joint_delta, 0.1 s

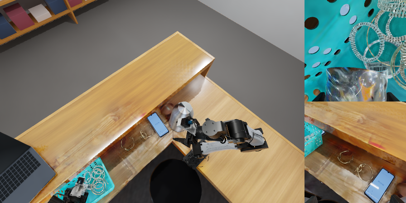R joints 50 44 86 -74 15 9, 146 -204 386, 72 47 -52, 54 -84 -1, 79. L joints 18 79 48 -35 19 72, 306 352 90, 47 -19 -86, -78 -56 -30, 68. Camera 68 21 1092, 34 -30 -89, -67 -75 0

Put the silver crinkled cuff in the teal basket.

R500500500500500500501 L507530489537522521495
